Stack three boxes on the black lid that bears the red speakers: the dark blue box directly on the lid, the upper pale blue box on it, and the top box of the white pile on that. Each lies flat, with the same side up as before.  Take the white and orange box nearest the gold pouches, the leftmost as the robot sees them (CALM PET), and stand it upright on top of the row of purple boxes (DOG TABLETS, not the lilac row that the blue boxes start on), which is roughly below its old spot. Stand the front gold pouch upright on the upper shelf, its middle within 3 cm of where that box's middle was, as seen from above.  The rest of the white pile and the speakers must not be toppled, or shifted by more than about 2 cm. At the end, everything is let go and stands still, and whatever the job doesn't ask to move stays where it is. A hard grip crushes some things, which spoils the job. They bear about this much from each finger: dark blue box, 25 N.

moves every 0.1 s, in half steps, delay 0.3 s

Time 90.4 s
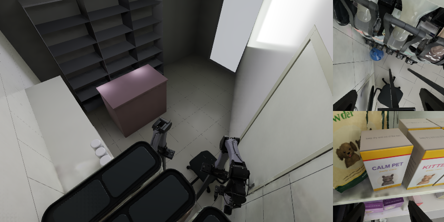C551 R430799333423540450444497583065 L582755290481589460408498540092

R491478490491504505500
R494482493493502504500
R496488495495500504500
R499494496
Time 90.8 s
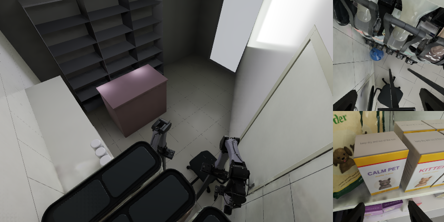C551 R428798333421539453448498585065 L582755290481589460408498540092

hold
hold
hold
hold
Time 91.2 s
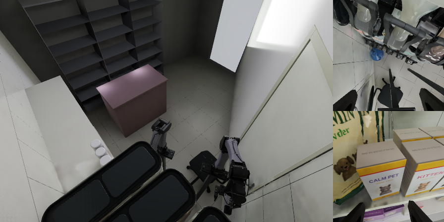C551 R427796332420536452449500586065 L582755290481589460408498540092

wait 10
R492500494
R485498490498500501500
R482496488
R483490484
R481486484
R481486484
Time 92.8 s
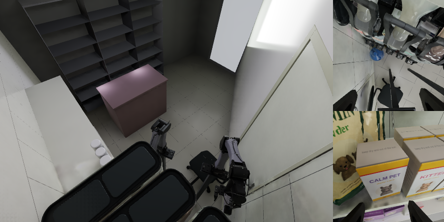C551 R427797331420537452448499586065 L582755290481589460408498540092

R480490489499500502500
R479490493
R479490493
R483492492
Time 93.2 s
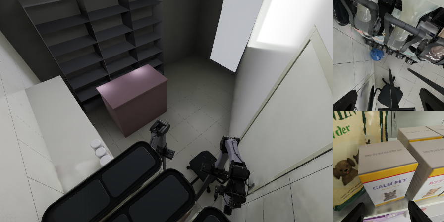C551 R426797329420537452448500585065 L582755290481589460408498540092

R488492493
R488490495
R491488496
R491488496
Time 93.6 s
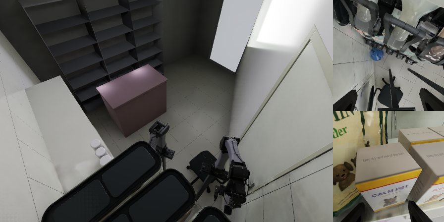C551 R424797328420537452448499585065 L582755290481589460408498540092

R491490498
R491490498
R491492498
R494494500
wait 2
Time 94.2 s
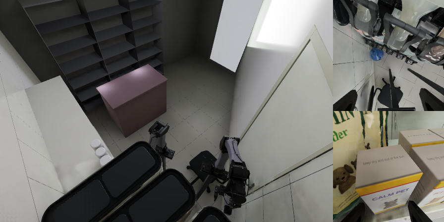C551 R423797328420536452448499585065 L582755290481589460408498540092

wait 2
R499500502
R497500505
R497500505
R499500504
hold
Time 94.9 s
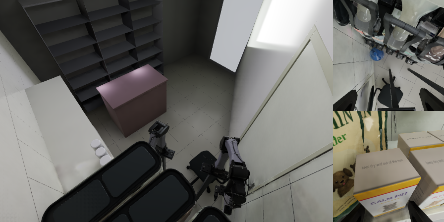C551 R423796328420536452448499585065 L582755290481589460408498540092

hold
R498500501
R495500497
R492500494
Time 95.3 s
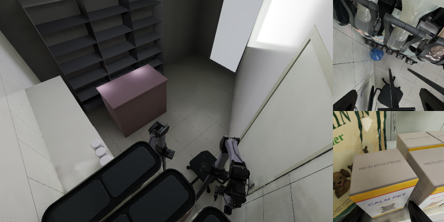C551 R422796328420536452448500585065 L582755290481589460408498540092

R489500489
R486500485
R486500485
R488500487
R489500489
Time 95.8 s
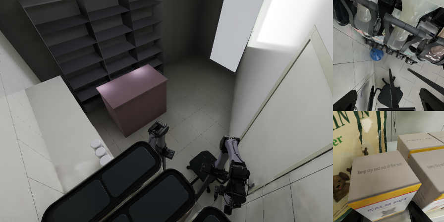C551 R421796327420536452448500585065 L582755290481589460408498540092

R488500487
R488502487
R491502490
R496502495
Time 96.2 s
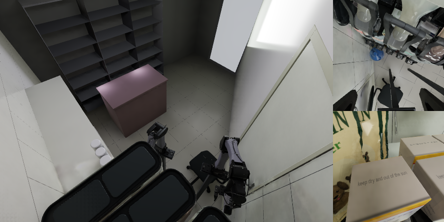C551 R419796325420535452448500585065 L582755290481589460408498540092

hold
hold
R499502498500500500494
R499502498500500500494
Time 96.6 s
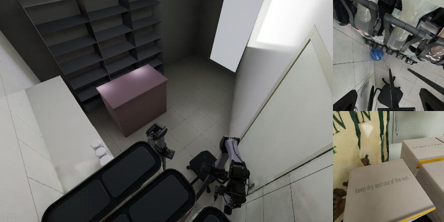C551 R418796324420535452448499585064 L582755290481589460408498540092

R499502498500500500489
R499502498499500498489
R499502498499500498494
R502500499499500498494
R502494499499500498494
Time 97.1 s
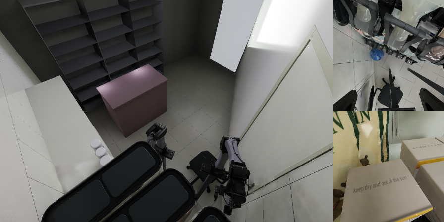C551 R418796324420535452448499586061 L582755290481589460408498540092

R502488501501500498504
R505480503
R510474506
R510474506
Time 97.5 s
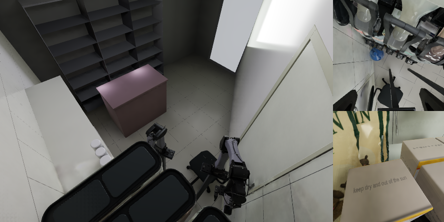C551 R417796323420535452448499586061 L582755290481589460408498540092

R508476506
R504478505
R503476503
R503476503
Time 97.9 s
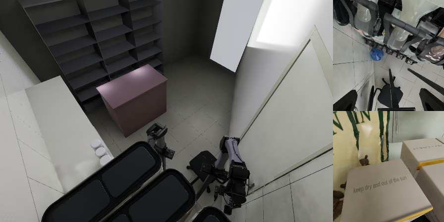C551 R418796324420538452448498585061 L582755290481589460408498540092

R503476503
R501478504495500504500
R501484502
R500492500
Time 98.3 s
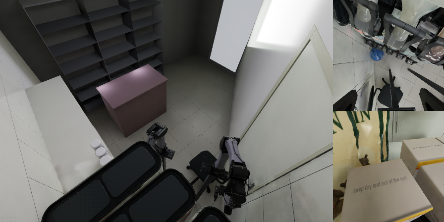C551 R418795324421538453448498585061 L582755290481589460408498540092

hold
hold
hold
R520506521500500500500
